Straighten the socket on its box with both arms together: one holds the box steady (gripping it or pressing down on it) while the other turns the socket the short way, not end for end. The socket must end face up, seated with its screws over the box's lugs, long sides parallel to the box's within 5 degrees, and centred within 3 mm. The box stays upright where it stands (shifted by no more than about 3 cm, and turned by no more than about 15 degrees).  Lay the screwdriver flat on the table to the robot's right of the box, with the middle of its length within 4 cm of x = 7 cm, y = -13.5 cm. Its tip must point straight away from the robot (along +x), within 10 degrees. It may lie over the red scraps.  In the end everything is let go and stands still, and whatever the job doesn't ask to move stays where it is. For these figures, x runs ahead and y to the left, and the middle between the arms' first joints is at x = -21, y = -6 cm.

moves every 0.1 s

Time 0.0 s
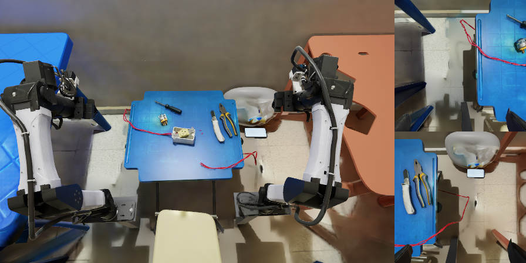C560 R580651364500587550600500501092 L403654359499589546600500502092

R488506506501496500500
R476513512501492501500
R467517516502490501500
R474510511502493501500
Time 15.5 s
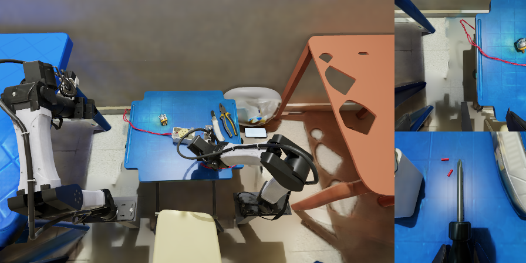C560 R513722356496580560600503503024 L403654359499589546600500502092

R504505501501501495490
R502502501501500497490
R501501501
hold
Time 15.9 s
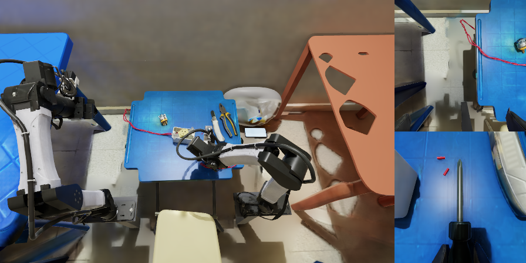C560 R513723356498579561600500503024 L403654359499589546600500502092

hold
hold
R500501500500500499518
R500501500500500499518
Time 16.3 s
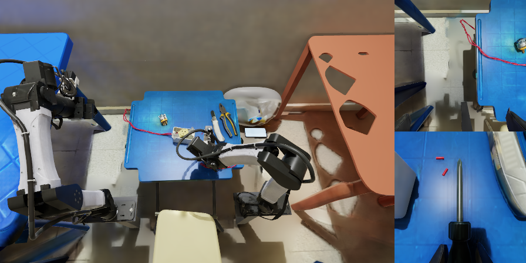C560 R514724356499579561600499503034 L403654359499589546600500502092

R500500500500500500513
R498497500
R498497500
R498497500
R496490502502500503500 L513507502503505499500
R494482503503500506500 L527514504505511497500
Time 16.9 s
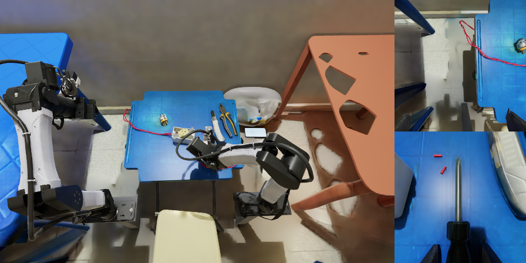C560 R514724356500579561600498502041 L404656360500588547600500500092

R494482503503500506500 L526512502505511497500
R491470506506497510500 L531510501506512495495
R490461507509494512500 L536511503508515495495
R491466506508494511500 L532510501506513495500
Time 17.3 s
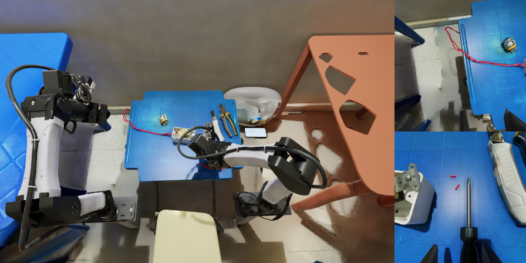C560 R511714358490574567599509505041 L413661362508585552599499488088

R495479504506488506500 L533511500506514495500
R498493503504483501500 L537512502507516494500
R500498501502485499500 L532510500505514495500
R498498501502481498500 L534511499505514494494
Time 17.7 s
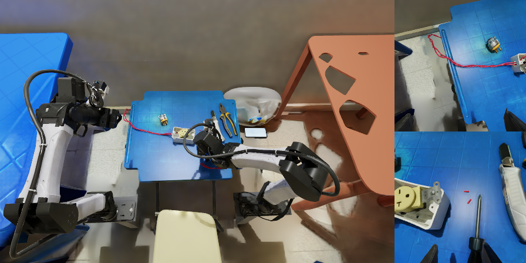C560 R509709360479569569598512518041 L422666364517582555597496475086

R497498503503479499500 L538512502508516494494
R498499501503482499500 L532510499506514495500
R496499499503479498500 L533511498505515495500
R495499500504477498500 L537512501507516494500
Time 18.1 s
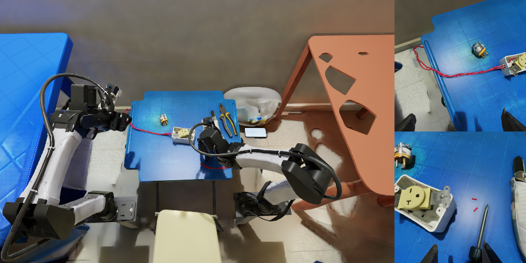C560 R508709363468566568593511534041 L432671366527577558592496462082

R496499500503480499500 L532510499505514495500
R494499499503478498500 L533512497505515495494
R492498499504476499500 L537512500507516494494
R494498499503480500500 L531510497505514495500
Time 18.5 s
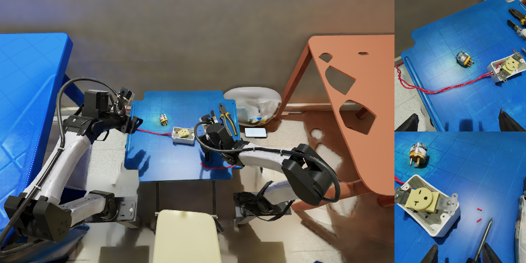C560 R507707365457563564586508550041 L441676368538572558586495449077

R492500497503478499506 L532512496504515495500
R491500498504476500506 L536513500506517495500
R492500498504480500500 L532512498504515496500
R491504497503478499506 L533517497503516496494
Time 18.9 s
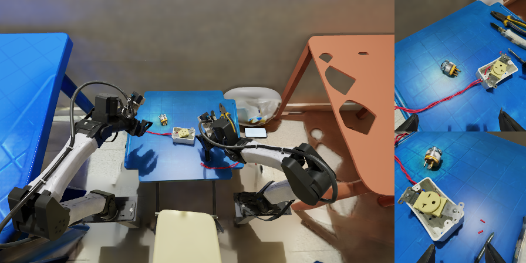C560 R506706367447560559577504564047 L451680369548567557579497438076

R489504498503476499506 L537517499505517495494
R491503498503479500500 L531515497503515496500
R486497500505477501508 L532518495503516497500
R483492504506475502508 L536516499506517495500
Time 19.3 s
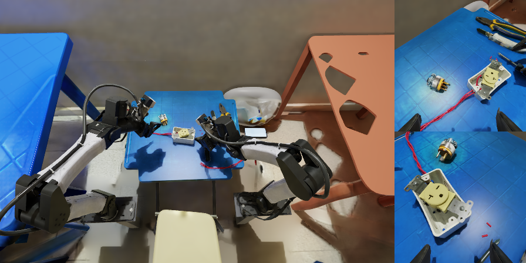C560 R505709367439561550564501577057 L460684371558560555570499428072

R485491504505479503500 L531515497504515496500
R483489505507478503511 L531519494502516497494
R482489505507476503511 L536517496505518496494
R485490505506480503505 L531514496504515496500
